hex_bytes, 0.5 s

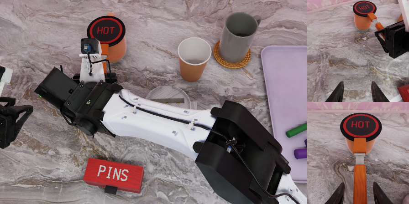R -139 623 378, -1 59 81, 100 -1 2, 45. L -287 556 269, 32 65 68, 90 0 -43, 42. Camera 723, -2 89 45, 100 2 0

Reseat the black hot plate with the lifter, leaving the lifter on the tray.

7FD80A80480F7EF807FFF8008008008008008008EA
